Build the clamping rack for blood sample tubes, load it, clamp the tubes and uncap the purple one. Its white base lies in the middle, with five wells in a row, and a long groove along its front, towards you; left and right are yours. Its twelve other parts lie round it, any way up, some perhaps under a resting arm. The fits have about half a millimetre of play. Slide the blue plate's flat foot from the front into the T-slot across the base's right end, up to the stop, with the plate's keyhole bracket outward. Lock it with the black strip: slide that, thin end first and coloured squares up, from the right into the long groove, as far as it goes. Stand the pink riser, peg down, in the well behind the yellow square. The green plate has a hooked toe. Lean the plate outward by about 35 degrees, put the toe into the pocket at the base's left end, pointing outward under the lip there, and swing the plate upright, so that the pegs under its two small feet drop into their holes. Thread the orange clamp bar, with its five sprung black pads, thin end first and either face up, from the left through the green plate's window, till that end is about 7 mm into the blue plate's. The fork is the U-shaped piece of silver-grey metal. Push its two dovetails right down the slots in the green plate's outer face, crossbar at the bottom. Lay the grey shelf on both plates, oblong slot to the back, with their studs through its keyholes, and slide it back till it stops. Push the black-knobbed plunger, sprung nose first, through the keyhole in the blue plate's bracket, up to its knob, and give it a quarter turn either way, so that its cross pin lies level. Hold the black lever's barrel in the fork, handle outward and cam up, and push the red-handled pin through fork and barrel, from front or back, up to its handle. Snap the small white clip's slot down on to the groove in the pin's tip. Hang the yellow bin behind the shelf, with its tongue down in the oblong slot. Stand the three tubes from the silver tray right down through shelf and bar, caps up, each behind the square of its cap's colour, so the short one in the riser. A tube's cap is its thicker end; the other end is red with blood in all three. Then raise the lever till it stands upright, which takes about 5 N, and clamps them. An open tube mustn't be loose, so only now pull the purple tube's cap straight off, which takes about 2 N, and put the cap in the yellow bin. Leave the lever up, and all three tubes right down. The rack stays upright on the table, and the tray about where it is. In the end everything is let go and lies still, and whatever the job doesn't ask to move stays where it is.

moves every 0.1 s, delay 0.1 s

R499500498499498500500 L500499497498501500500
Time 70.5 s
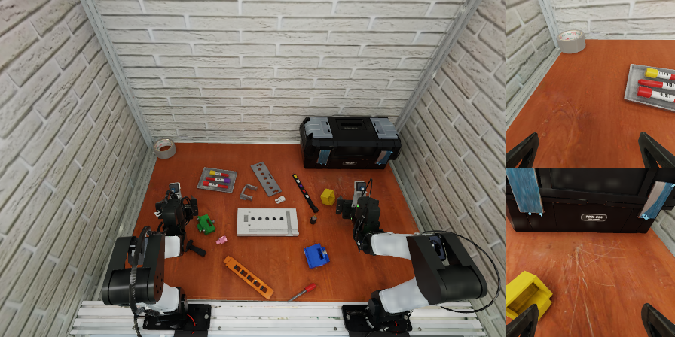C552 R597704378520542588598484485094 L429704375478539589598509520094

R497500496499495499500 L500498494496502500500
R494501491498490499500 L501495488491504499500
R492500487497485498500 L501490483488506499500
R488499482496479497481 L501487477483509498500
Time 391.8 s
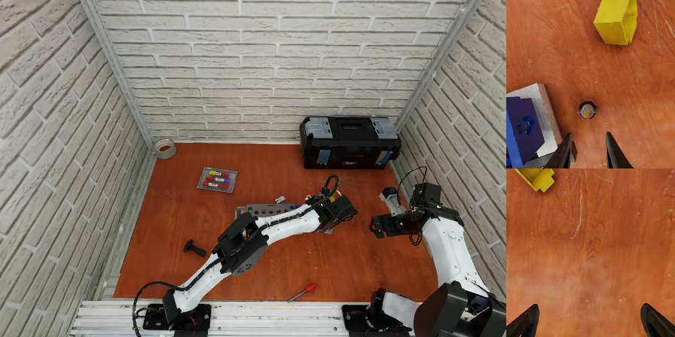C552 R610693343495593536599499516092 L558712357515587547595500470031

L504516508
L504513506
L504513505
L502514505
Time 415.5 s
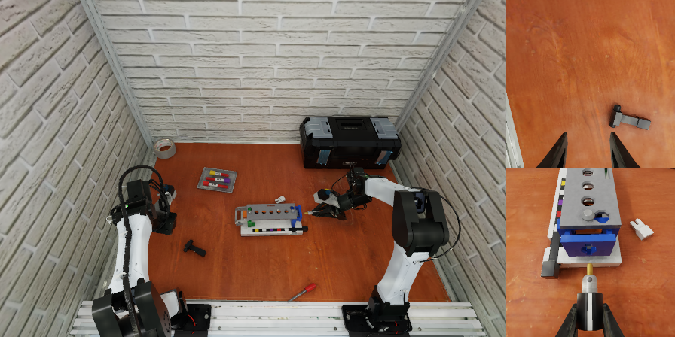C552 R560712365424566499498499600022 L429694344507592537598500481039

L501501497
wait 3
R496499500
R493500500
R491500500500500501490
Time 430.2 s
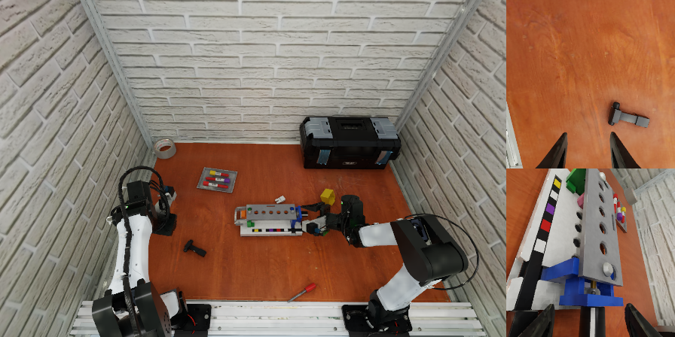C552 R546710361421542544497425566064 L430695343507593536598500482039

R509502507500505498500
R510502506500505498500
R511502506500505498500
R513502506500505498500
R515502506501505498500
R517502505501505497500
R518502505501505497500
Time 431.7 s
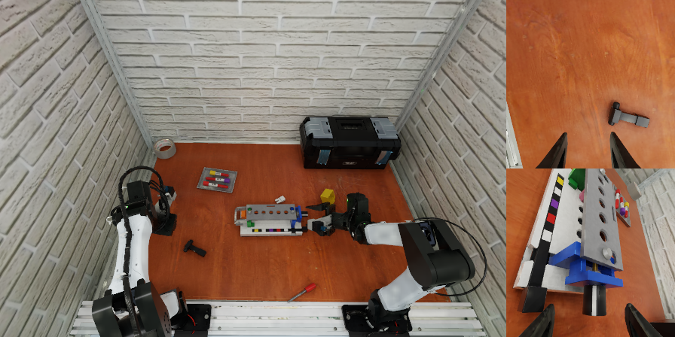C552 R551710361421546541497431573064 L430695343507593536598500482039

R510505502475504496500
R510507499473504496500
R511510497471504496500
R511514495469504496500
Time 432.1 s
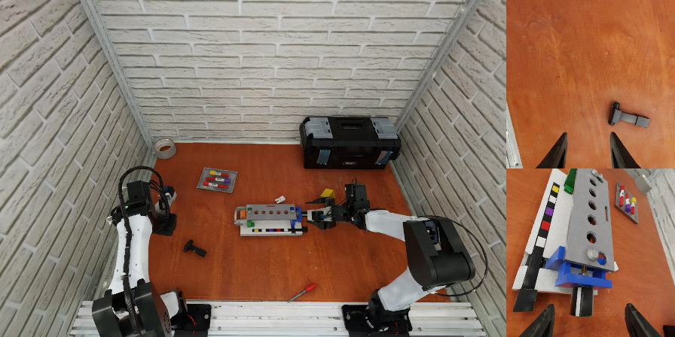C552 R550707363422554531496445583064 L430695343507593536598500482039

R511516494468504496500
R511514493469504496500
R511512493469504496500
R511511493469504496500
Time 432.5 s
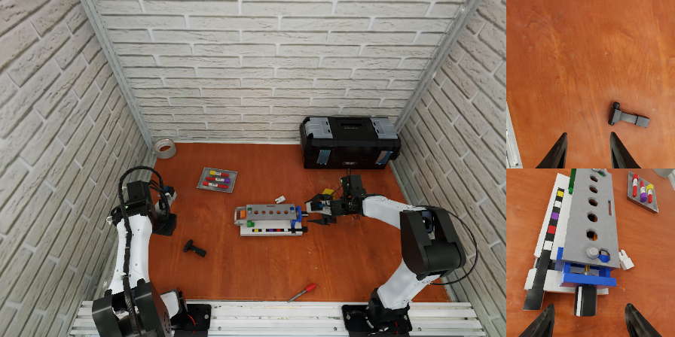C552 R550708363423561517495467594064 L430695343507593536598500482039

R509510493471504497500
R508510492473504497500
R506510492479504497500
R503509494484503497500
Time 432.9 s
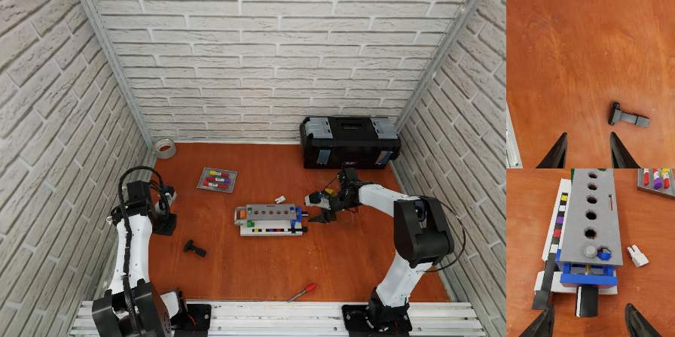C552 R550709364423564505495487599064 L430695343507593536598500482039

R501508496489503497500
R499507499492503497500
R500507500493503497500
R500507502494503497500
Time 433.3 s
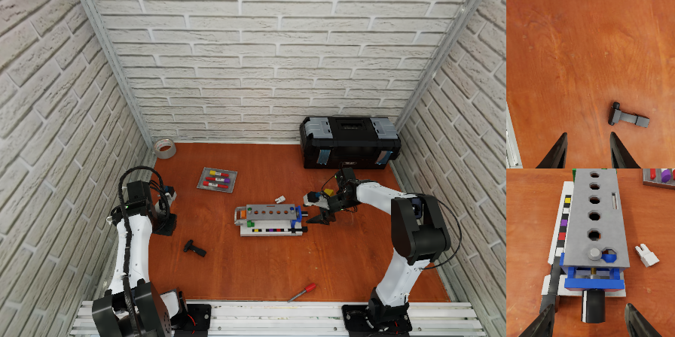C552 R549709362423564500496495600064 L430695343507593536598500482039

R500507504495503497500
R500508505496503497500
R500507505497502497500
R503507505497503497500
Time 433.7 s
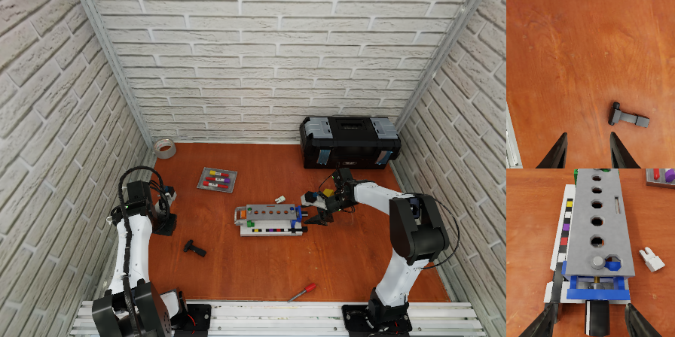C552 R547710361423564499496497600064 L430695343507593536598500482039

R505507505497503497500
R506508505497503497500
R506508504497502497500
R506508504497502497500
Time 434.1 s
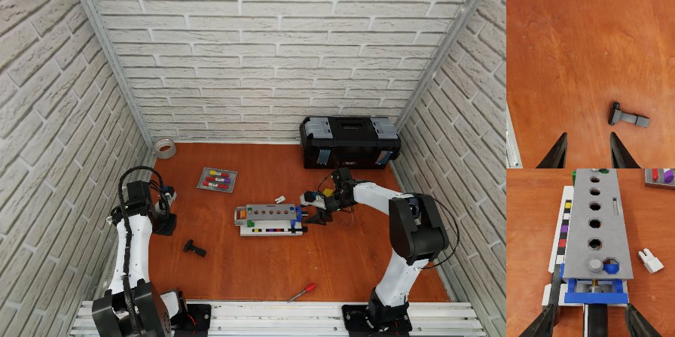C552 R546709362423564500497497600064 L430695343507593536598500482039

R506508503497502497500
R506507503497502497500
R506507504497502497500
R506507503497502497500
R506507503497502497500
R506507503497502497500
R506507503497502497500
R506507503497502497500
R506506503497502497500
R506505503498502497500
R505504501498501497500
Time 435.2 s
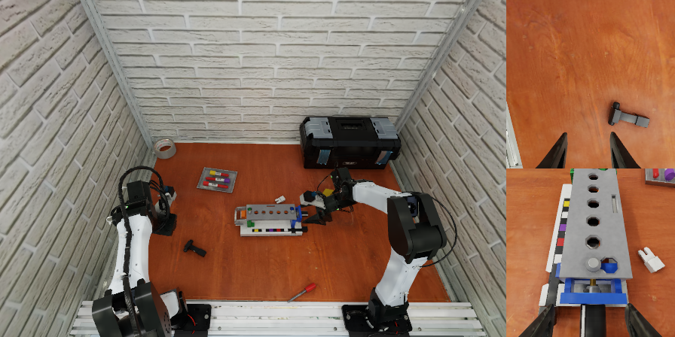C552 R546710363423564499497498600064 L430695343507593536598500482039

R504503501499501497500
R504503501499501497500
R505504501499501497500
R505504501499502497500
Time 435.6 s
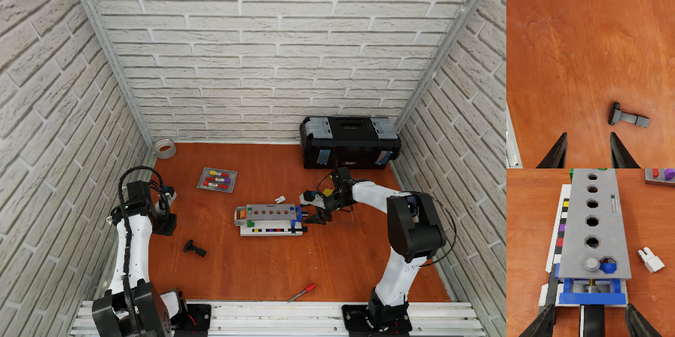C552 R546710363423564499497498600064 L430695343507593536598500482039

R505504501499501497500
R505504501499501497500
R505504501
R505504500
R504504500
R504503500
R504503500
R504503500
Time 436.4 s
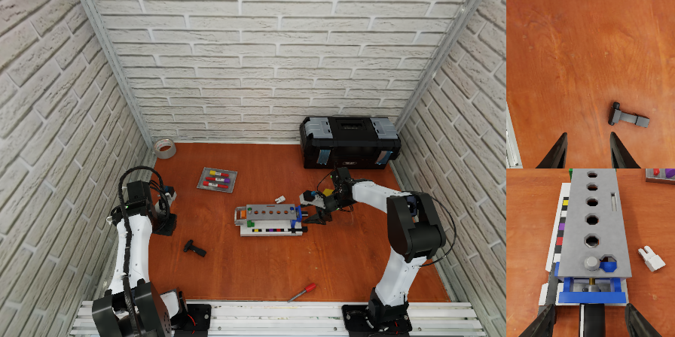C552 R547711363424565498497499600064 L430695343507593536598500482039

R503503500500501498460
R503502501500501498460
R503502501500501498460
R504503501500501498476
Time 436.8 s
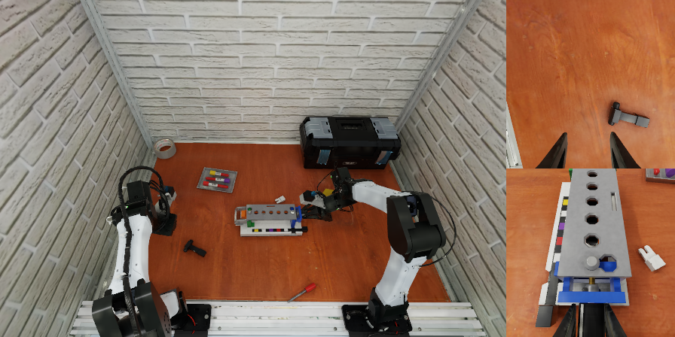C552 R547711363424565498497499600023 L430695343507593536598500482039

R503502500500501499480
R503502500500501499480
R503502500500501498480
R504502501502501498490
R504502502504501499490
R505502503509502499490
R506502503512502498490
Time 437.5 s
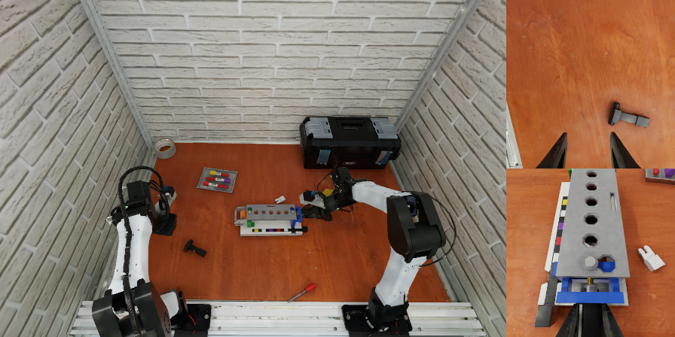C552 R547711363424565499497498600021 L430695343507593536598500482039

R507501503515502498490
R507501505516502497490
R507501505517503497490
R507500505517503497490
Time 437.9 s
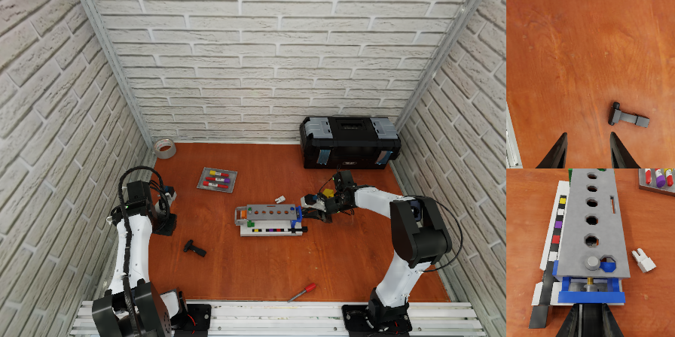C552 R547711363423563507498486599021 L430695343507593536598500482039

R507500505517503496490
R507500505517503496490
R507500505517503496490
R507500505517503496490
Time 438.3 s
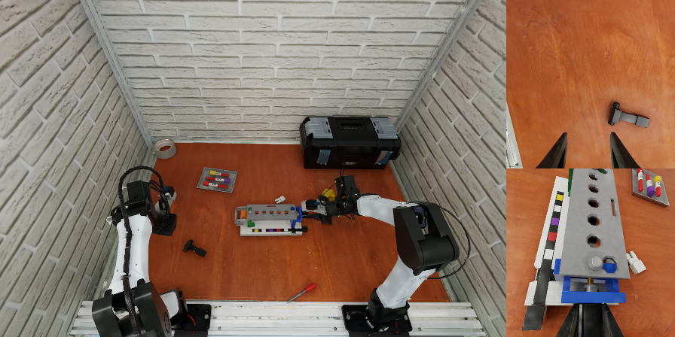C552 R547711363422561516498472596021 L430695343507593536598500482039

R507500505517503496490
R507500506517503496490
R507500506517503496490
R507499506518503496490
